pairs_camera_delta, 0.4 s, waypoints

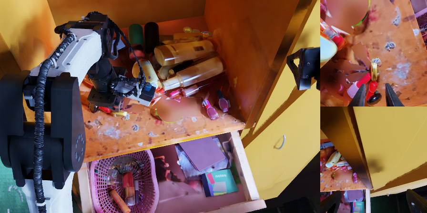R 280 -88 553, -17 -34 92, 98 -14 13, 94. L -108 -8 789, 16 51 84, -25 85 -46, 30. Camera 705, 0 -57 -82

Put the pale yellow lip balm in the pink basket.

R: position x=+0 y=+0 z=+0 rotation rx=+0.1 ry=+0.0 rz=+0.0 | L: position x=+5 y=+26 z=+44 rotation rx=-0.4 ry=+5.5 rz=-4.3 grip=-1
